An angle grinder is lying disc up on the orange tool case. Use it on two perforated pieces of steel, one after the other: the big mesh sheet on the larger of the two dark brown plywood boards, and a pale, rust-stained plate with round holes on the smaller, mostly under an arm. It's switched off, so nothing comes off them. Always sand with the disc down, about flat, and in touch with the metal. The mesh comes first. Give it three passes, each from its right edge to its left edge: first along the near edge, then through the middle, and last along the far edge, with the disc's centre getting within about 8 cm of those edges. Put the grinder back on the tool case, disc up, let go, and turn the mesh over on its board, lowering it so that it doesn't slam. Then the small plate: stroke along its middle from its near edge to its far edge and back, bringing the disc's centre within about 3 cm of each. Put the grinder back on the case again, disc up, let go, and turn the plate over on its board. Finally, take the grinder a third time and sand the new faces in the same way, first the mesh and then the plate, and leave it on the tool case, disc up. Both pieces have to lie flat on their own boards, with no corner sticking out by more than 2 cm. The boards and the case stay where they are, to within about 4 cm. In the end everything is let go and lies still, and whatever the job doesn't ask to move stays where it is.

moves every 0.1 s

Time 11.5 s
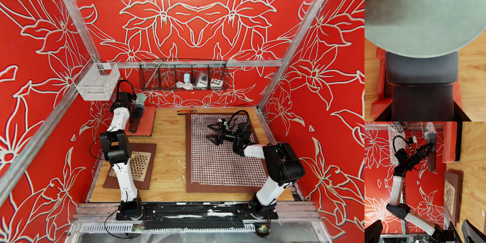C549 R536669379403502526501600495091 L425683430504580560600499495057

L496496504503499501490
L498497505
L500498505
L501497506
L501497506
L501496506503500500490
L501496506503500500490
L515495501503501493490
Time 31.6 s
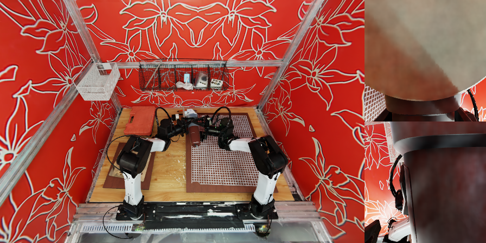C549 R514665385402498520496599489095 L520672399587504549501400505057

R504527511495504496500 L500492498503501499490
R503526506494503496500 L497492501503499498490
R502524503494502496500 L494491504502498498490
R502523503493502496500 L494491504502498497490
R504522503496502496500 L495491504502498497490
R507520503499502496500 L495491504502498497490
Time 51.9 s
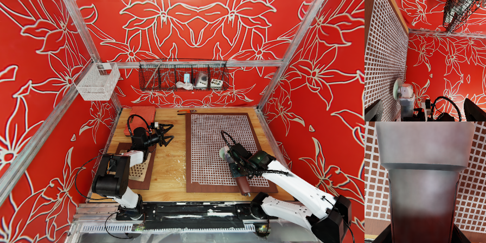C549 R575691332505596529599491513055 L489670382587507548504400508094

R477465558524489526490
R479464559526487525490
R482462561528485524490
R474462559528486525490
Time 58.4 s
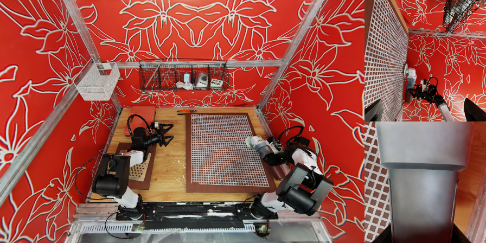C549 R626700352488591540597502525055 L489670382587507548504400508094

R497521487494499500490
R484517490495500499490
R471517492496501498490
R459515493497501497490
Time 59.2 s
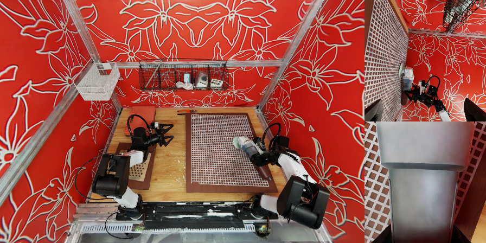C549 R608702354487590542595500530055 L489670382587507548504400508094

R483511494497509493490
R476512496499507493490
R476512498500508492490
R485510499500509491490
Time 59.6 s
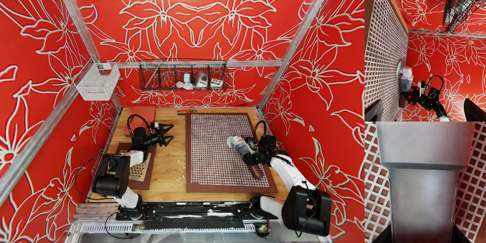C549 R596702355488590542595499530055 L489670382587507548504400508094

R480510500501509492490
R480511501501510491490
R488509503502511490490
R484508504503510491490
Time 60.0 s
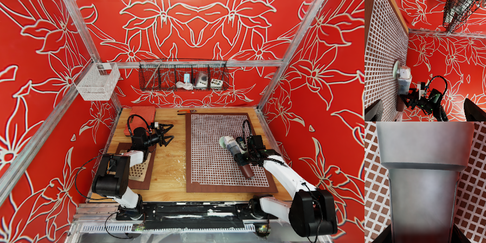C549 R584702355487590542595499531055 L489670382587507548504400508094

R484509507504511490490
R491509510506512489490
R486509512506511489490
R482508512506511490490
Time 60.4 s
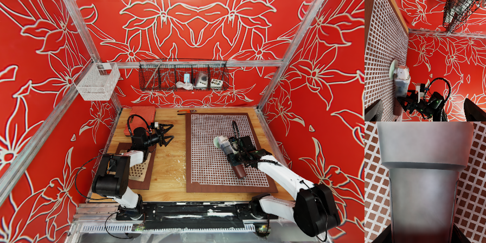C549 R574702356490589544596497528055 L489670382587507548504400508094

R486506512506511489490
R482505511506509490490
R481505511506509489490
R486504511507510489490
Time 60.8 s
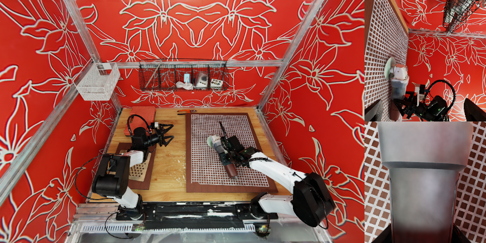C549 R562702357490589545596497527055 L489670382587507548504400508094

R482503512508509490490
R480502513509509489490
R485501514509509489490
R482499515509509489490
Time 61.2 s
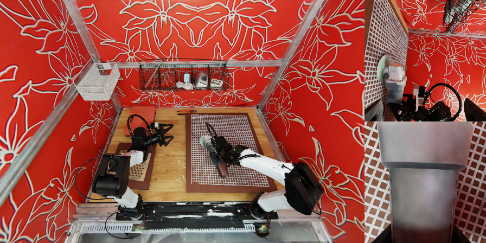C549 R552702357491589545596496527055 L489670382587507548504400508094

R480498514510509490490
R487498515511509489490
R484498516512508489490
R482497517513509489490
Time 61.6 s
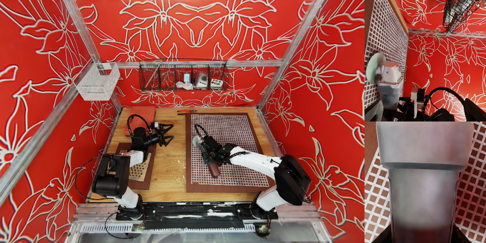C549 R539702358490590543596498527055 L489670382587507548504400508094

R492494518513509488490
R502493517514509489490
R512470524518510491490
R516445534523512493490
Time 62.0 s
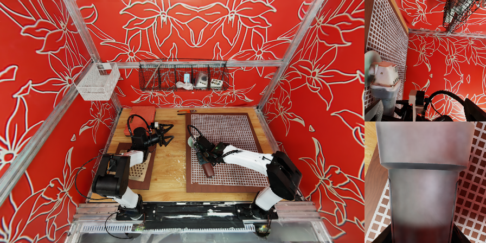C549 R533701357489591541596499528055 L489670382587507548504400508094

R532435542523512492490
R531440544525512493490
R546439548525512493490
R546448541524512491490
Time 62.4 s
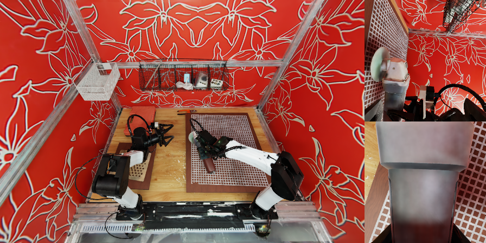C549 R534695361488590541596500527055 L489670382587507548504400508094

R553453541522512491490
R555456543522511491490
R545459539523509492490
R548460541523509491490
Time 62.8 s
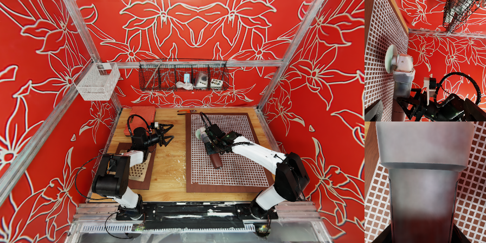C549 R545692366490591541597500523055 L489670382587507548504400508094

R552462541522508491490
R557464542521508491490
R562465544521508490490
R565466544521508489490
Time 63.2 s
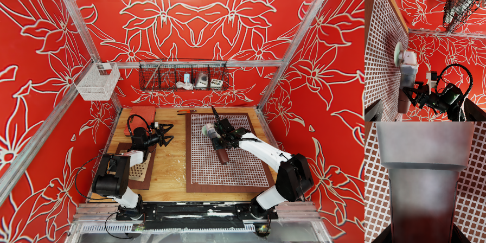C549 R554690372489591540598502522055 L489670382587507548504400508094

R563467542520507489490
R559467540519506489490
R558466540519505489490
R557466541519504489490
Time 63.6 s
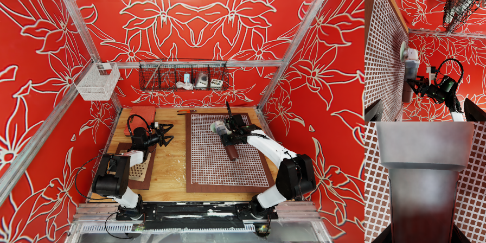C549 R571690378490591540598502519055 L489670382587507548504400508094

R557466543518504489490
R557466545518504489490
R557469546516504488490
R555474544515503488490
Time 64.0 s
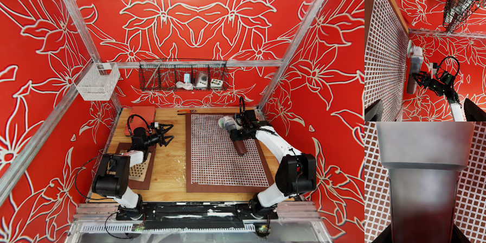C549 R584687385490590543598502518055 L489670382587507548504400508094

R556477542513503488490
R556478539512503488490
R555476538511503489490
R556474538511502489490
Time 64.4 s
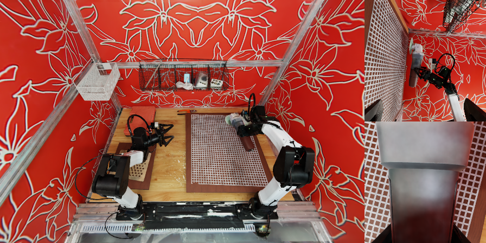C549 R597688392491590542599502517055 L489670382587507548504400508094

R556473537511502489490
R554474535511502489490
R553476533510502489490
R550477530509501490490
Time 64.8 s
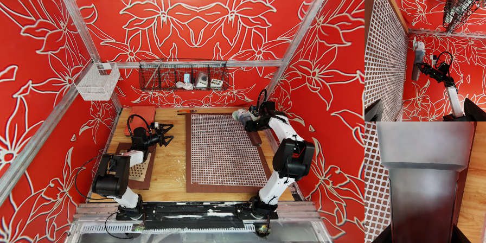C549 R610686399492590544599501516055 L489670382587507548504400508094

R545478527508501490490
R540478523508501490490
R534478520508501491490
R528477517508501491490
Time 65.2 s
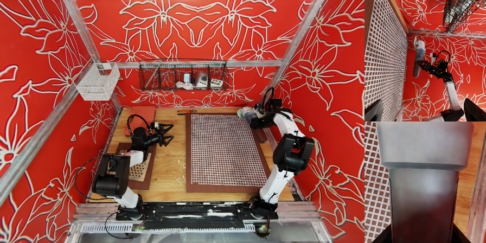C549 R620687404493590543599501515055 L489670382587507548504400508094

R525478516508501492490
R523478515508501491490
R522478515508501492490
R523478515508502491490
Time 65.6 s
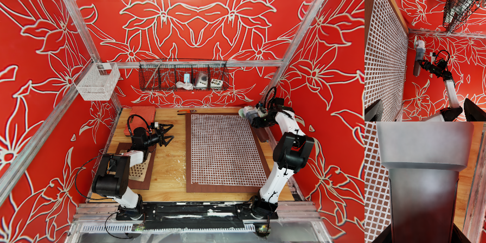C549 R622687405492590543599501516055 L489670382587507548504400508094

R523478515508502491490
R524478514508502491490
R521478513508502491490
R518478511508502492490
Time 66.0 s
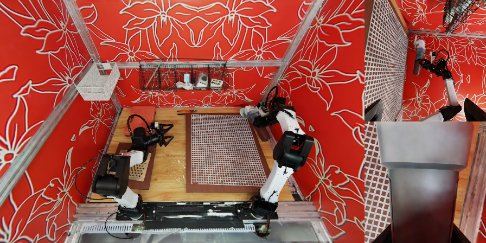C549 R625687407492590543599501516055 L489670382587507548504400508094

R516478510508502492490
R514478510508502492490
R514478510508502491490
R500500500500500500490
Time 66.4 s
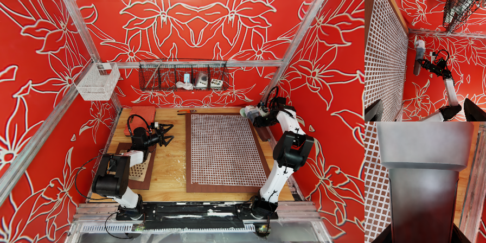C549 R625687407492590543599501516055 L489670382587507548504400508094

R500500500
hold
hold
R502498501
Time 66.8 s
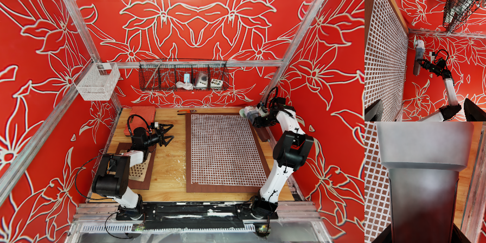C549 R624688406490590542599503517055 L489670382587507548504400508094

R502496501
R502496502
R502496501
R502497501
R502497501
R502497501
R502497501
R504509501501501497490
R507522500502501495490
R508536498501501494490
R507546494499501494490
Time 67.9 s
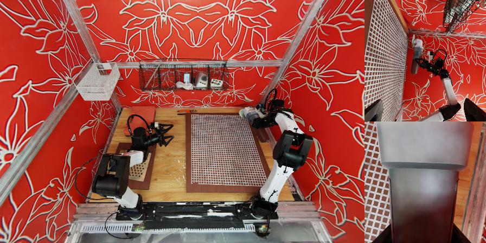C549 R625693407492590543599501517055 L489670382587507548504400508094

R506542488496501495490
R505534489496501495490
R505527488495501495490
R504526484493502496490
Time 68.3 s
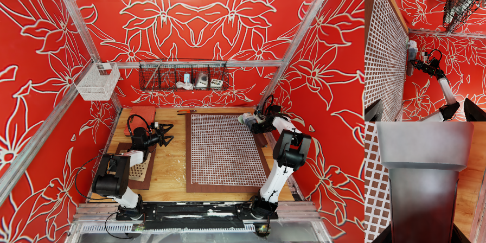C549 R625701404493591540599500516055 L489670382587507548504400508094

R490524485493502496490
R474524486493502496490
R462524485492503495490
R450522485492502495490
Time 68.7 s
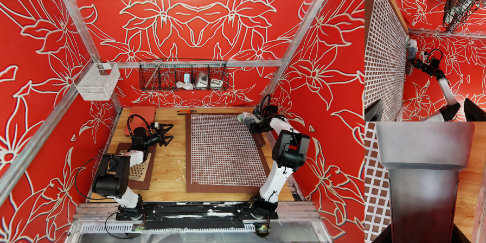C549 R622702406498590543599496513055 L489670382587507548504400508094

R454521483491500497490
R452522480491500497490
R454522478490501497490
R465522477490503496490
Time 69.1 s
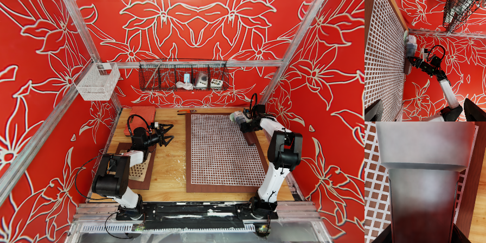C549 R608702408498590544599495515055 L489670382587507548504400508094

R463521478491503496490
R460523479491503495490
R467523478491503495490
R463523479492502495490
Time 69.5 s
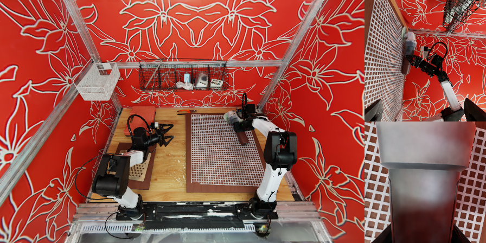C549 R596702409499590544599494515055 L489670382587507548504400508094

R461525480492502494490
R471524481493504494490
R469524482493504493490
R468525484493504492490
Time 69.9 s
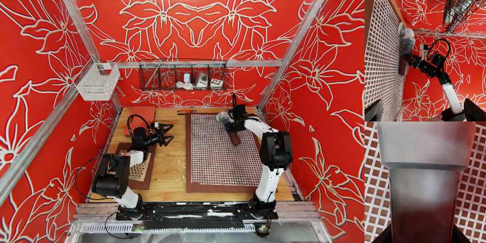C549 R584702408497590543598495517055 L489670382587507548504400508094

R479524486494505491490
R476525489494505490490
R473524491495505490490
R479523492495506489490
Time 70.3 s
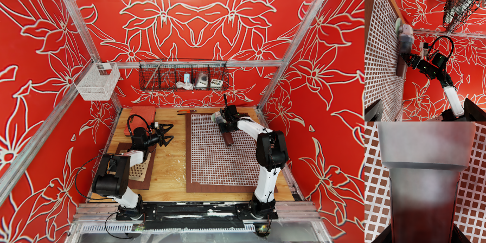C549 R572702408498590544599495516055 L489670382587507548504400508094

R474523493495505490490
R471523493495505489490
R478522493495505489490
R476523492495505488490
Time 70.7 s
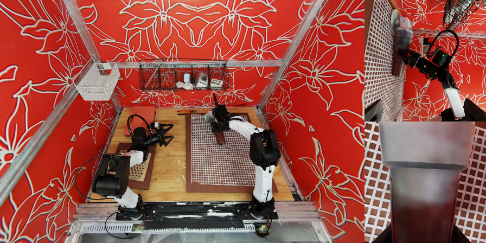C549 R560702410497589545599495516055 L489670382587507548504400508094

R474523491495505488490
R483521491496506487490
R480521492497505487490
R478521492497505486490
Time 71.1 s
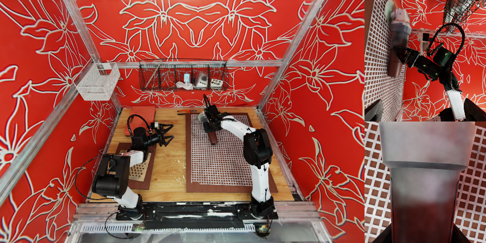C549 R548702410497589545599496516055 L489670382587507548504400508094

R485521493497506485490
R483521494498505485490
R482521493498505485490
R494516493498506485490
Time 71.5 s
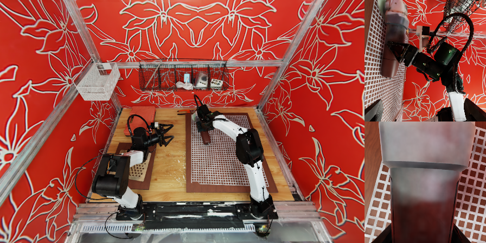C549 R536702411496589545599496516055 L489670382587507548504400508094

R505514494499506485490
R512491501504507486490
R515468511509508488490
R517453512509508488490
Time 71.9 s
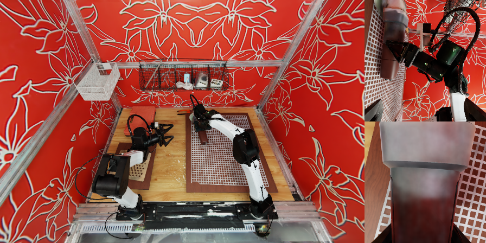C549 R533699411497590543598496517055 L489670382587507548504400508094

R517442512511508489490
R518453511511508489490
R520474507509508488490
R522496503505508486490
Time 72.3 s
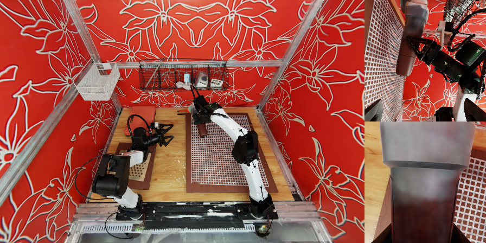C549 R531685414493587549599498517055 L489670382587507548504400508094

R524504500503508485490
R500500500500500500490
R500500500500500500490
R500498503
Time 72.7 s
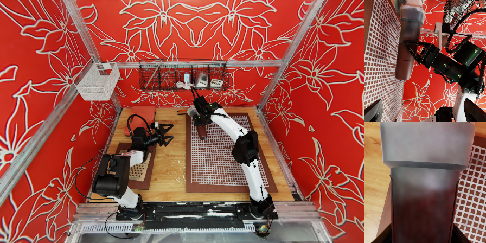C549 R529687411488590542598504520055 L489670382587507548504400508094

R506497506505503495490
R511497509506505492490
R513496510507505491490
R513496510507505491490
R512496510507505491490
R513496510507505491490
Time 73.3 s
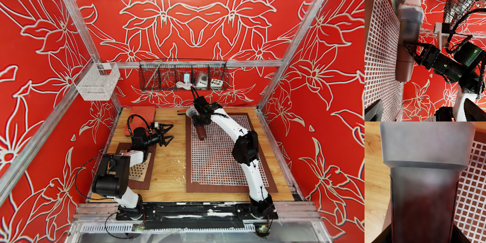C549 R529687410486590541598506521055 L489670382587507548504400508094

R514496511507506491490
R513497510507505492490
R511497509506504493490
R508498507505503495490
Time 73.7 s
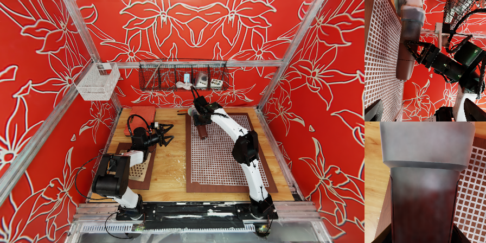C549 R531686411491590544598501518055 L489670382587507548504400508094

R506498506504503496490
R504498505503502498490
R502499504503501499490
R500499503
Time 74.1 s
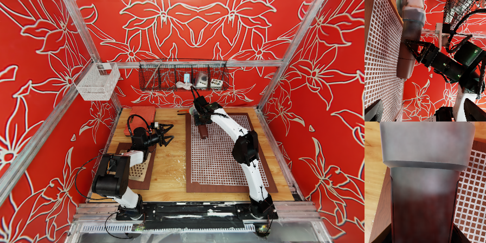C549 R532686412495589545599497517055 L489670382587507548504400508094

R499499503
R498499502
R498499502
R494495498501499508490 L511498505501499499500
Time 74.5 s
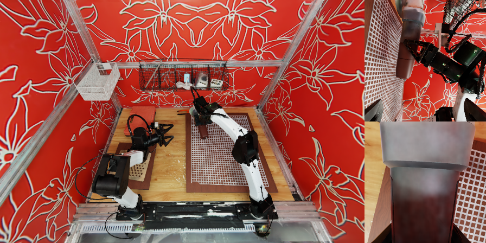C549 R532687412495589545599497517055 L490670382587507548504400508094

R490490495500498516490 L522495509503498498500
R485481491500496524490 L532493514505497497500
R480466487500495532490 L534489518507495497500
R477449489503495537490 L520488516506494497500
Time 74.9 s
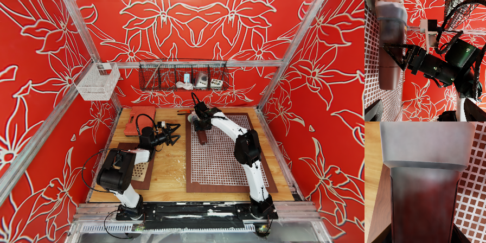C549 R530696406485592535598509518055 L500671384588505547503400505094

R475438494506495540490 L507489513505494497500
R473435496508494542490 L498491509503495498500
R471438494507493543490 L497494507502496498500
R470443490505491542490 L498495505501497498500
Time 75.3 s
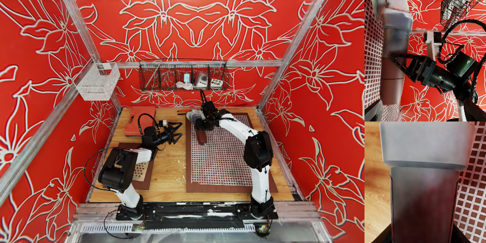C549 R529689402463585537593534515055 L502669385587503550502400503094

R468447486504489542490 L499495504
R468447484503487543490 L499496503
R467443482504485544490 L499498503
R468437482506484545490
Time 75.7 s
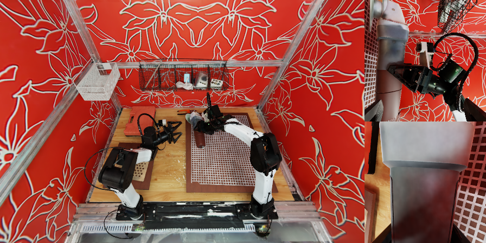C549 R526690397445577533582556509055 L501668386586502551501400502094

R468431483509484545490
R470430488512484539490
R472430493514484532490
R473429491514483533490
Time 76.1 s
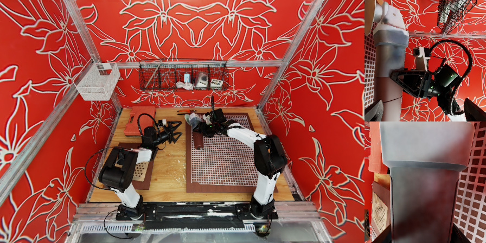C549 R524688394433566533571570505055 L501668386586502551501400502094

R475429485514482537490
R476431477513481540490
R477432473512480541490
R478432479514480535490
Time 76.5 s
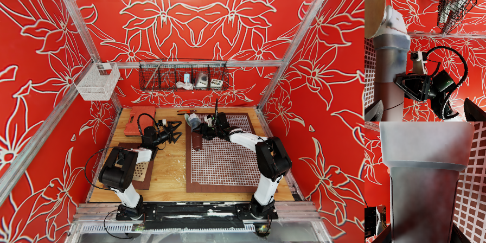C549 R522687391422553533557582500055 L501668386586502551501400502094

R479431485517480529490
R482429489520481524490
R484430491523481521490
R485433486521483526490
